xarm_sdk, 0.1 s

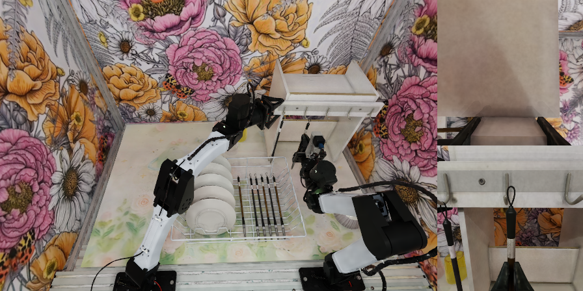R 421 -265 245, 98 -3 19, -3 -100 0, 6. L 492 -166 333, 43 -90 -1, 2 -1 100, 59. Camera -137 63 868, 65 -1 -76, -2 -100 -1
right.set_servo_cartesian([421.2, -264.7, 245.2, 0.0, -79.2, 178.3])
right.set_gripper_position(58)
left.set_servo_cartesian([492.1, -165.7, 332.6, 90.8, 0.6, 25.7])
left.set_gripper_position(543)

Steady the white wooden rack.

right.set_servo_cartesian([423.4, -261.4, 238.5, 0.4, -80.3, 179.2])
right.set_gripper_position(0)
left.set_gripper_position(429)
